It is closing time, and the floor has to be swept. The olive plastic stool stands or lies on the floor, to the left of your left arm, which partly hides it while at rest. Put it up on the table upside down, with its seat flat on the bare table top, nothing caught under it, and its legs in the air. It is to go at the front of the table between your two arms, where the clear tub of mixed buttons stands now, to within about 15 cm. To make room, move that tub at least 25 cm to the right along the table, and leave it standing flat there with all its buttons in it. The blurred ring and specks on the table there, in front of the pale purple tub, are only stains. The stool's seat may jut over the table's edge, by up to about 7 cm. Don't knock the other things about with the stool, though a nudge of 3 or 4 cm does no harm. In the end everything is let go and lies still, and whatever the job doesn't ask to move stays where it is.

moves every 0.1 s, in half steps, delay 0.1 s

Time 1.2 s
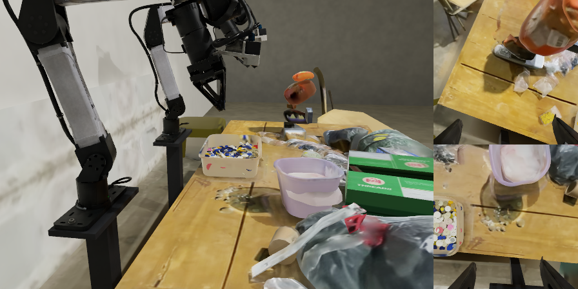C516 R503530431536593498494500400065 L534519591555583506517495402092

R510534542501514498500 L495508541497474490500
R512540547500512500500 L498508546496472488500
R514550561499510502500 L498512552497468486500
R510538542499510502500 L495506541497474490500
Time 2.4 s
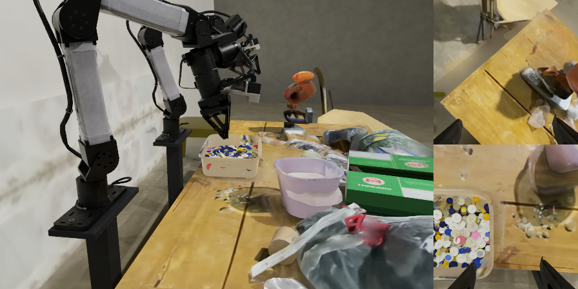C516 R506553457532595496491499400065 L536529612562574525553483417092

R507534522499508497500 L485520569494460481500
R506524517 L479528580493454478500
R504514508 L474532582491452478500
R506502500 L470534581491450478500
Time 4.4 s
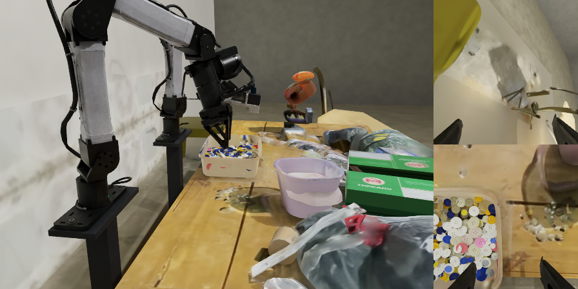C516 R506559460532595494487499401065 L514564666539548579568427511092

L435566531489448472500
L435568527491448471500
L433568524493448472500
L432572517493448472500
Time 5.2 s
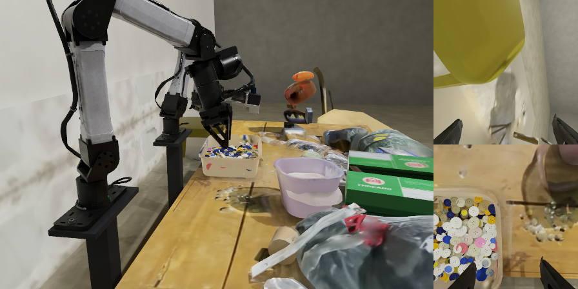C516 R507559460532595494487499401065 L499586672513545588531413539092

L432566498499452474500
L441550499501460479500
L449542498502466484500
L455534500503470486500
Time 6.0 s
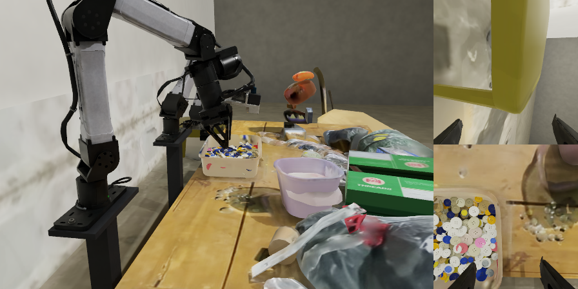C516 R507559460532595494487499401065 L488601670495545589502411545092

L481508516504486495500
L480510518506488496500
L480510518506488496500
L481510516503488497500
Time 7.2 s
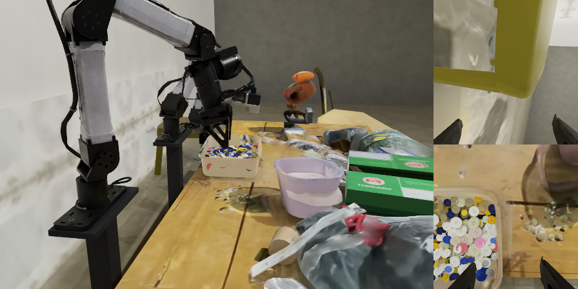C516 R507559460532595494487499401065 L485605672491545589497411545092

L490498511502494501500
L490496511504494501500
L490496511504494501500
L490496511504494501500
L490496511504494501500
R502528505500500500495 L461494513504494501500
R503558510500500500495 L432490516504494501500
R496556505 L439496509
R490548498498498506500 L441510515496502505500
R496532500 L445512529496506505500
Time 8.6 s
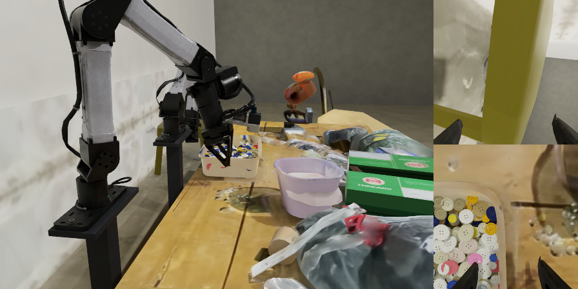C516 R507571461533594495487499401061 L466606681485544589492410543092

R494514498 L494520556500508504500
R496508500 L492520550500506504500
R496504500499500502460 L493516536499504504460
R497504501499500502460 L494508521501504503460
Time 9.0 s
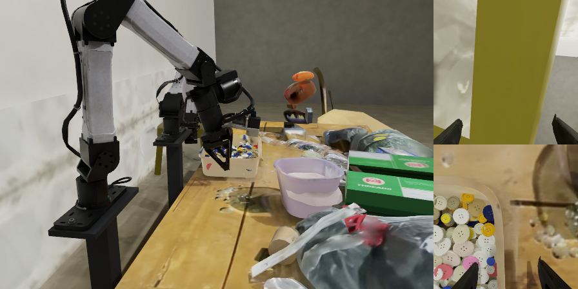C516 R507573461533594495487499401050 L465609689487544589493410543082

R497502501499500502461 L496504511501504503460
R497502501499500502479 L494516498496502500460
R498502493497500501495 L494516498494500498460
R498502493 L494516498494500498460
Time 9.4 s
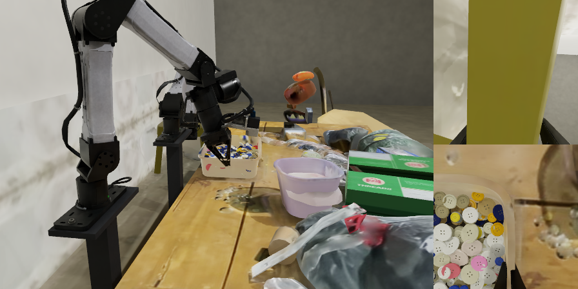C516 R507573462533594496488500401002 L465608691487541590496409541063

R498502493 L494516498
R498502495 L494516498
R494502476 L495490507
R490502462 L498466516496502500490
R485502441 L504434523497502501490
R482502423497502503499 L511416523500504504490
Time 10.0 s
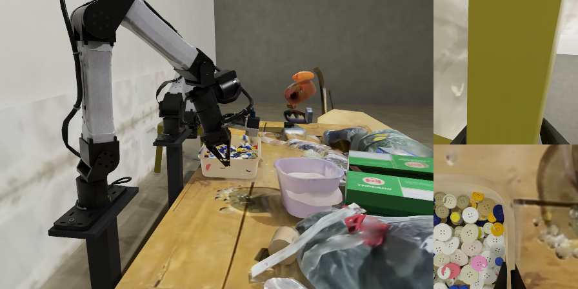C516 R507573461533594496489500401002 L465606692487543589496410543063

R480502416 L517402523507504505490
R484502439 L513424518508504503460
R482502434 L518428509505504504460
R480500422 L525426503504504506460
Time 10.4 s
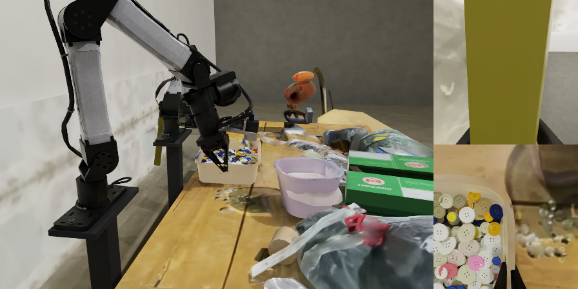C516 R505573451533594495488499401002 L466595696487543589500410543054

R474502403500502504499 L531408503505506508460
R479500424 L524416505511504506460
R478500428 L525410503512504509460
R476500425 L526404499511504510460
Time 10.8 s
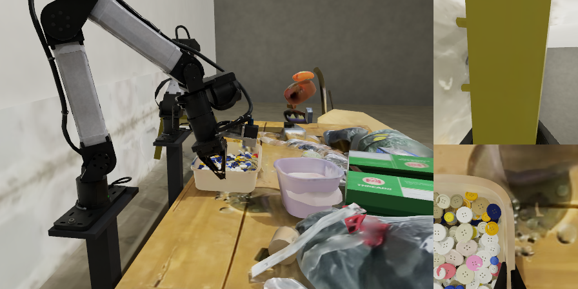C516 R503573439533594495485499401003 L470588695489545589504411545049

R473500411 L531388497513506516460
R478500432 L526396503516506514460
R479500435502496501499 L526396499517506517460
R479500430 L526380499520506520460
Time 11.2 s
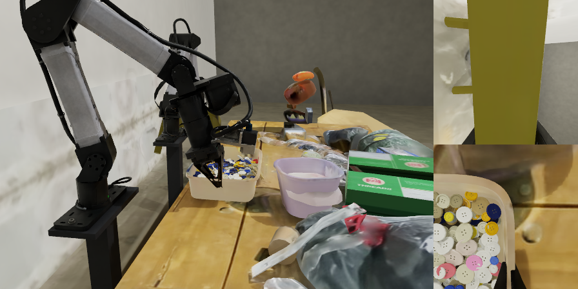C516 R501573427532595494484499401003 L475581692490547588509412547046

R476500414 L529360496522506521460
R479500437 L522364504525504518490
R480500439502494501499 L519352507532502516490
R479500435502494501499 L518342502534500519490
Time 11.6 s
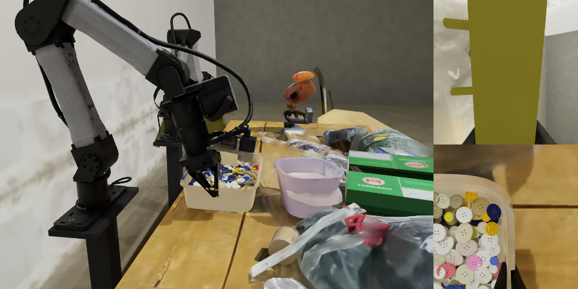C516 R499573414532595494483500401003 L480575688493550587520416550046

R483500449 L511356506533498514490
R482500446 L510344508536496513490
R485500460502494501499 L504358512534494511490
R484500441 L508350501533496514490
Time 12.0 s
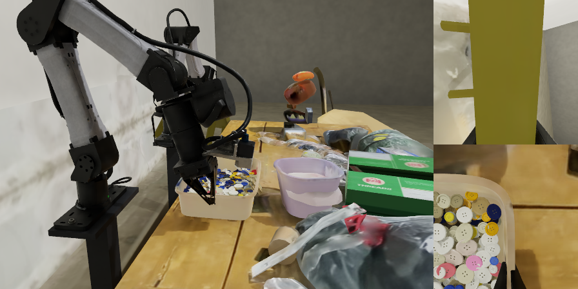C516 R497573405532595494483500401003 L484568684494549587529417548046

R485500431 L513338494537498516490
R488500446 L508348501536496511490
R490500441 L510342497538498512490
R491500456 L502362501533494510490
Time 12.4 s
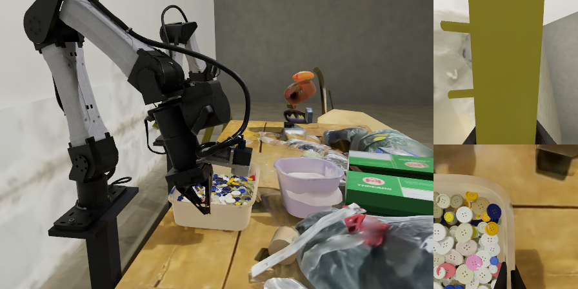C516 R495573396532595495484500401003 L488560680495546589537419545046

R489500443502500501499 L505356487532496516490
R488500440 L511342481533500521490
R492500452 L506348489535498515490
R490500452 L506338489538498514490
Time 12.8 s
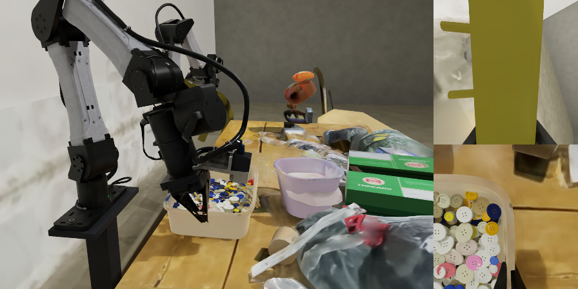C516 R494573388532595495484500401003 L491554675495546588548423543046

R493500467 L497356501535492509490
R491500460 L502348490533496514490
R493500472 L499356502535494509490
R492500465 L505338491538498514490
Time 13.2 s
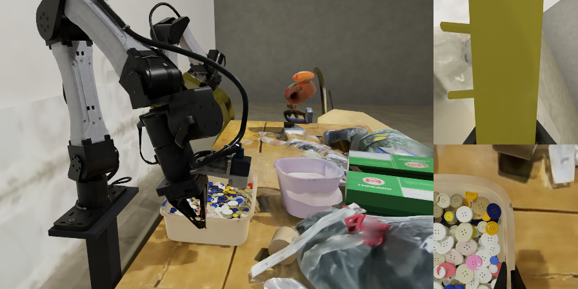C516 R494573383532595495485500401002 L493550670496546589558429540046

R493500472 L504342501538494506490
R495500479 L497350508538492501490
R495500479 L497350509539490499490
R495500475 L502340490536496511490
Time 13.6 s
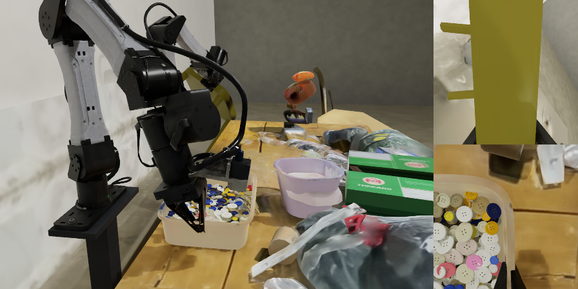C516 R493573380532595496486500401002 L495546667498545589565433535046

R494500476 L503344492535496509490
R495500483503506499499 L498348506539492499490
R494500481503506499499 L501338498539494504490
R494500483504506500499 L494352498537492503490
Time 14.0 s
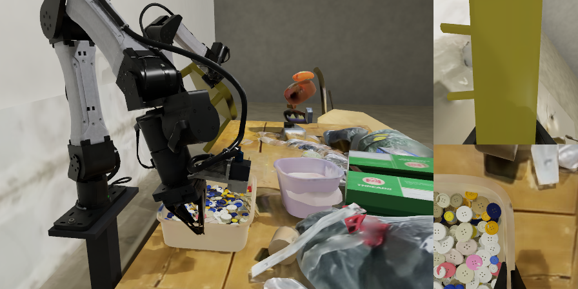C516 R493573379532595496486500401002 L498541663499544590572438531046

R494500481503506499499 L495352496535492502490
R495500485 L501342485536498507490
R496500488 L497350490537494505490
R496500488 L492356499537492499490
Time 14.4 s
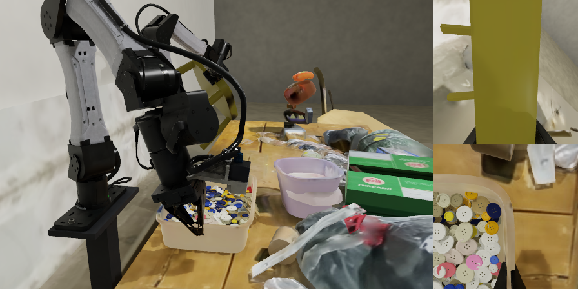C516 R493573378532595496486500401002 L500537660501543590579445526046

R496500488 L497348490537494505490
R496500488 L492356493533492502490
R496500488 L489356494534492500490
R495500490502504501540 L497346484537496503490
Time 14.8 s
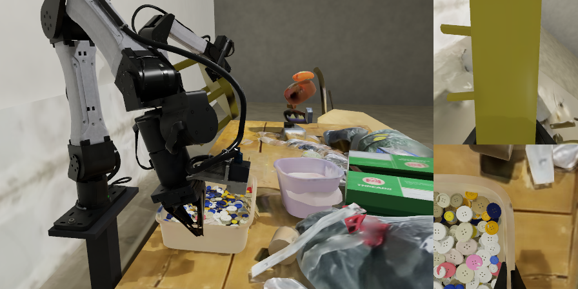C516 R493573377532594495485500401002 L503534657503542591585451520046

R498500493502502501540 L492356486536494501490
R501496498501500498533 L502346473536500507490
R507494509503496497511 L491356484534494500490
R507494511503496497505 L487360489533492497490
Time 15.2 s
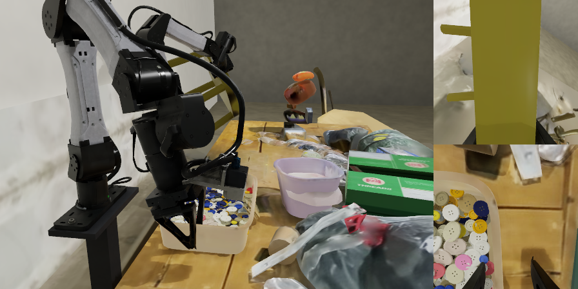C516 R491574375531595494482499402048 L506529652507539592590457512046

R508496512503496497500 L491352479535496502490
R508494512503496497500 L499344461537502509490
R508494512503496497500 L496350471535500502490
R508494512503496497500 L488354481534496495490
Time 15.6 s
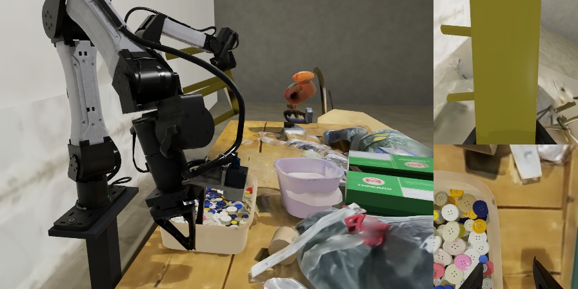C516 R491574375531595494482499402050 L511524647512537592594466501046

R508494512503496497500 L486354474534496500490
R508494512503496497500 L493352457534502506490
R508494512503496497500 L489358466532498499490
R507494509 L483360477533496493490
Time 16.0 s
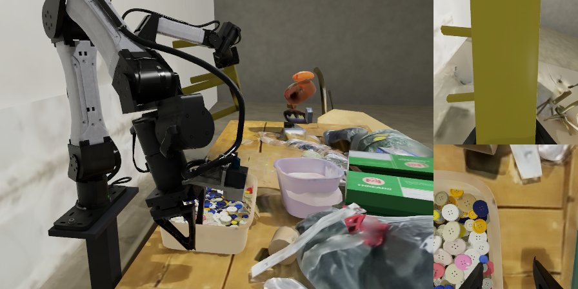C516 R491574375531595494482500402050 L515518641519534592596475490046

R506474507 L482354463533500497490
R505454504 L490346441537508505490
R512456496496498494500 L486352452533504497490
R518432487491498490500 L478358466531500490490
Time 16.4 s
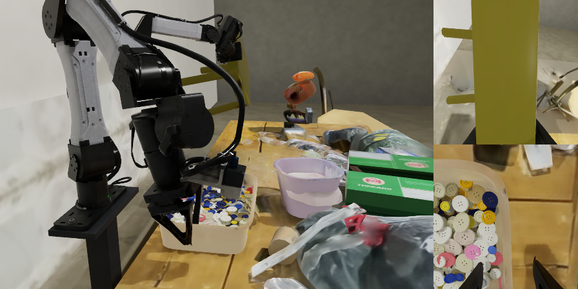C516 R490572377528596499482504402050 L520511632528530591596484476046

R514418492493498491500 L468376477527492491490
R517408489491498490500 L462384482526490493490
R518424487490498488500 L462388486524490487490
R514436490491498490500 L459392495521486482490
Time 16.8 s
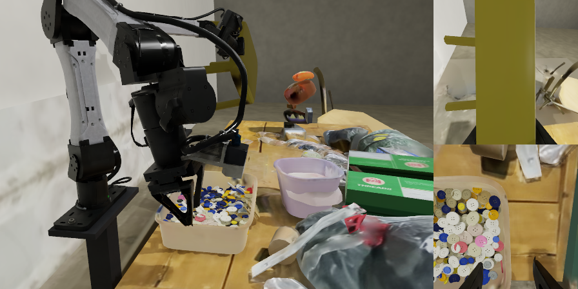C516 R490563376528596499482504402050 L523506626534527590594491467046

R510444495493498491500 L456396505518484479490
R511444493491498490500 L454400509518482479490
R511448493491498490500 L456400509517482478490
R508452495491498490500 L457400507517482477490
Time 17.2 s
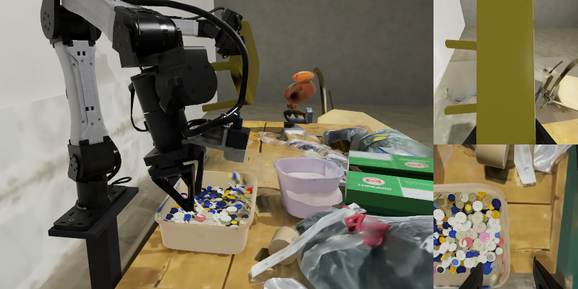C516 R491558376528596499482504402050 L523506625535526590594493466046

R508456495491498490500 L457400507517482477490
R508456495493498491500 L457402507515482476490
R508456495492498493500 L459402508515482476490
R511458493490498492500 L459402508515484476490
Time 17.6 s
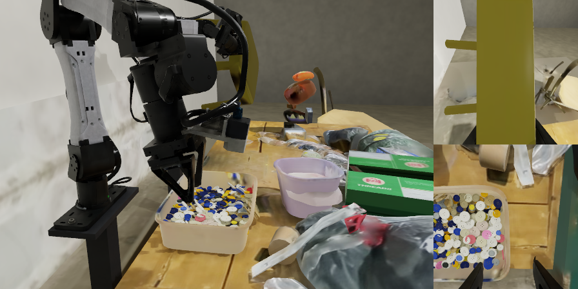C516 R491554376529596499482504402050 L523505625535526590594494466046

R508468495492500493500 L459404508515484476490
R506474496492500493500 L459404508515484476490
R506476496492500493500 L459404508515484476490
R506476496492498493500 L459404508515484476490
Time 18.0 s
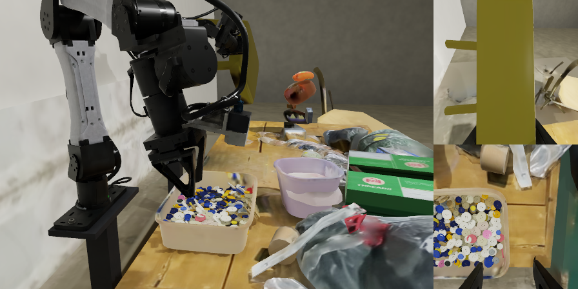C516 R491553376529596499482504402050 L523505625535526590594493466046

R506476496492498493500 L459404508515484476490
R506476496492498493500 L461414507514484480490
R506476496492498493500 L467442507511484487490
R506476496492498493500 L481476506506488496490
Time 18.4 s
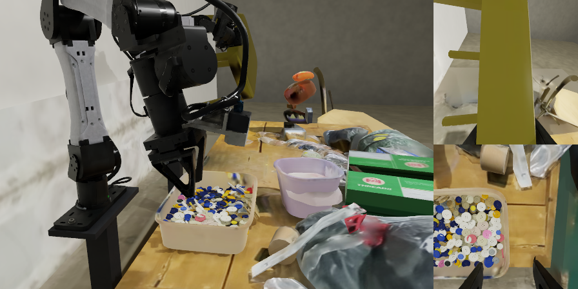C516 R491552376529596499482504402050 L519495626533518593594486469046

R506480496494500493500 L492494504502494501490
R505486498495500496500 L502500501
R503494499
hold
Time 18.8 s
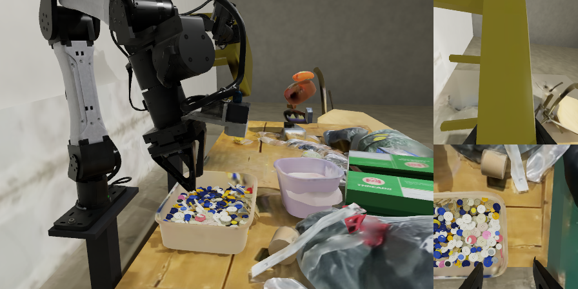C516 R492550376531595496482502402050 L517493627530516594595485472046

hold
hold
hold
hold
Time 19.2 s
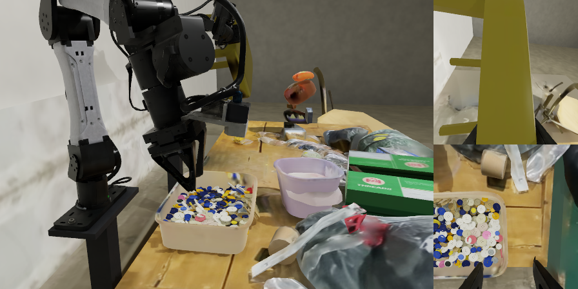C516 R492550376532595496482502402050 L517493627530516594595485472046

hold
hold
hold
hold
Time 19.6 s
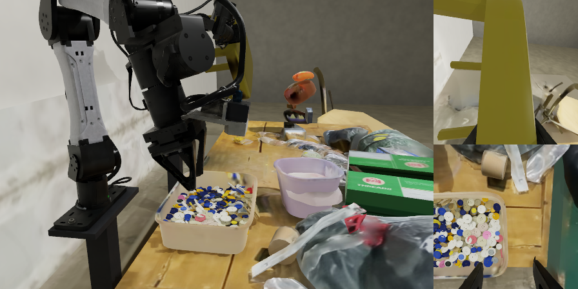C516 R492550376532595496482502402050 L517493627530516594595485472046

hold
hold
hold
hold
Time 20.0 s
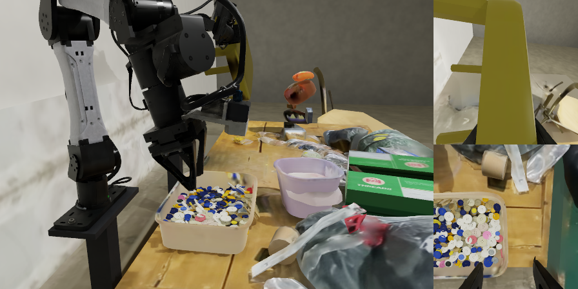C516 R492550376532595496482502402050 L518493627530516594595486472046

hold
hold
hold
hold
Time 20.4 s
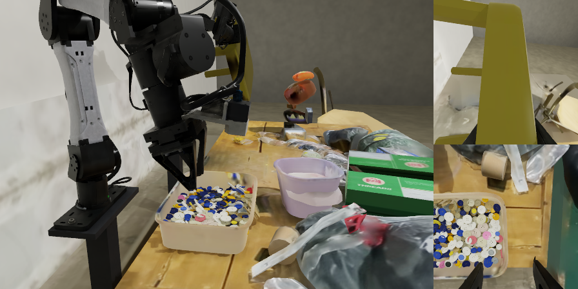C516 R492550376532595496482502402050 L518493627530516594595486472046

hold
hold
hold
hold
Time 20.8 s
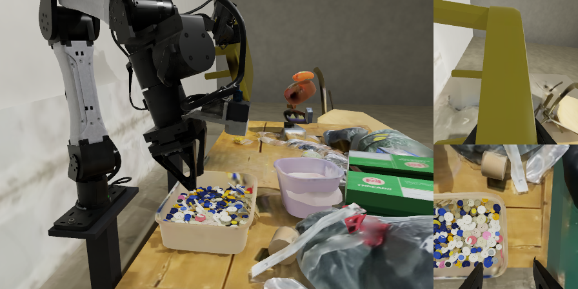C516 R492550376532595496482502402050 L518493627530516594595486472046

hold
hold
L503498492500504504490
L506496483502508511490
L511492470506516519490
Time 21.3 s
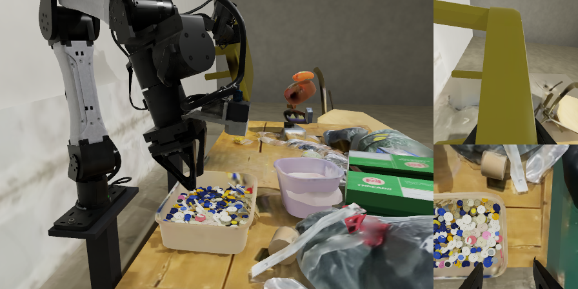C516 R492550375532595496482501402050 L518493626531516594595486471046

L515488461508520524490
L517482449512526532490
L514476439517530536490
L512468434522534534490
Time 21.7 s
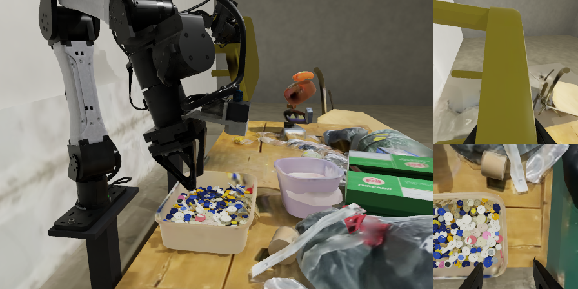C516 R492550375532595496482501402050 L522492618541518589591499459046

L505464434526534533490
L499458434529534532490
L497456433532532533490
L495456432536532530490
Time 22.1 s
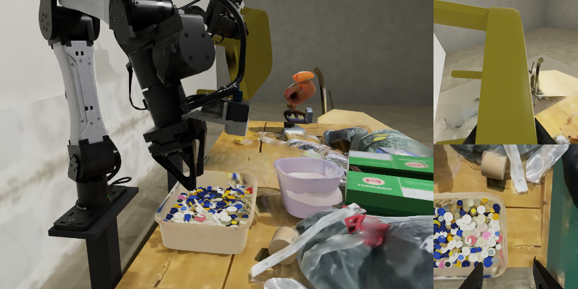C516 R492550375532595496482501402050 L526487605558516580579515440046

L493456431536532528490
L491470456530520524490
L491468456531520520490
L489468449533524521490
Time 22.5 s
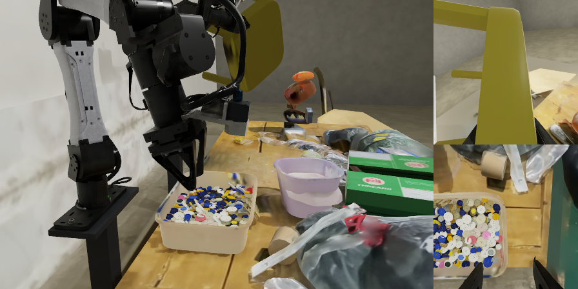C516 R492550375532595496482501402050 L526480593570511570565530430046

L491474456530520517490
L491472450530524516490
L490472441534526517490
L493478449532524518490
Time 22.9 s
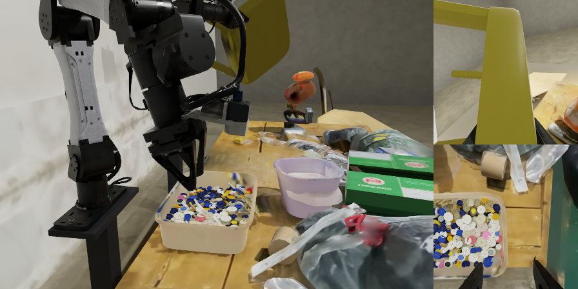C516 R492550375532595496482501402050 L525474584578506562555540427046

L493478444534526517490
L490478434537530516490
L492484442534526517490
L495488434539530516490
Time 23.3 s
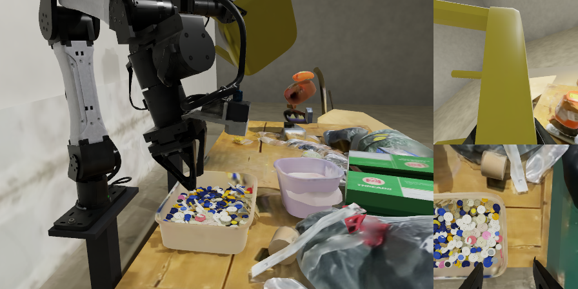C516 R492550375532595496482501402050 L522469574586501551544549425046

L493490427541532515490
L497498433539530516490
L497506422544532519490
L497504411546536515490
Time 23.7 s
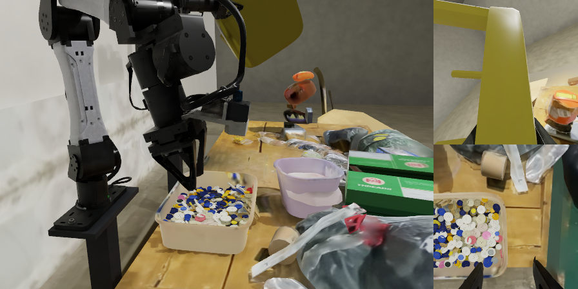C516 R492550375532595496482501402050 L519465565592499540533558425046

L498506418542532513490
L498512408546536513490
L494516400551538512490
L496516407547536511490
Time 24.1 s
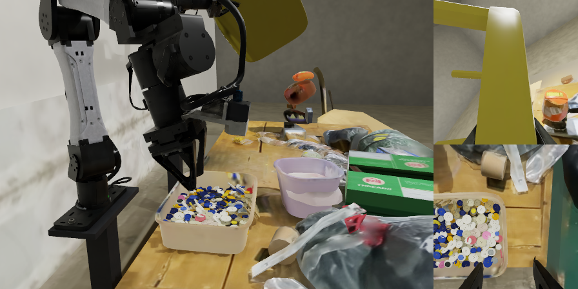C516 R492550375532595496482501402050 L516463556596498528523566428046

L494522400550538508490
L489524391549540505490
L489528396549540505490
L488540389556540506490
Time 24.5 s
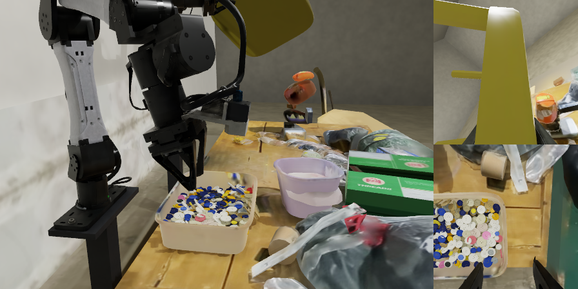C516 R492550375532595496482501402050 L513462546599497515512573433046

L484546383556542504490
L480546386553542500490
L477554383554544499490
L472560379555546497490
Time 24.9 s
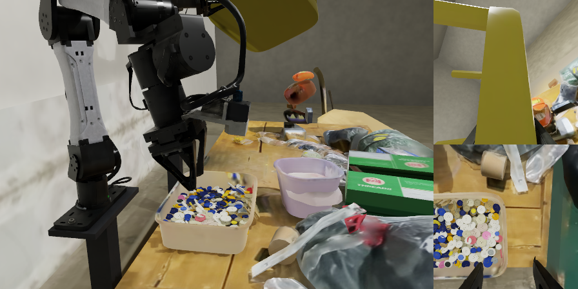C516 R492550375532595496482501402050 L509464535600498502503581441046

L472562379555546495490
L469568376553550494490
L464574374554552492490
L462574379552552492490
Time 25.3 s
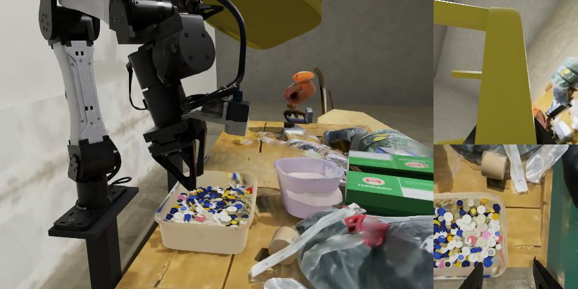C516 R492550375532595496482501402050 L505468525599498488496587452046

L459582380550552491490
L456586383548554490490
L456590390544552491490
L454596393542552490490
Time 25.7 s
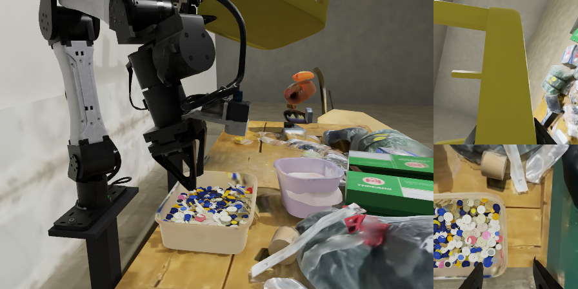C516 R492550375532595496482501402050 L499475513596498471491593464046

L454602400540552491490
L453608404540554491490
L462586424534544494490
L464590431532544495490
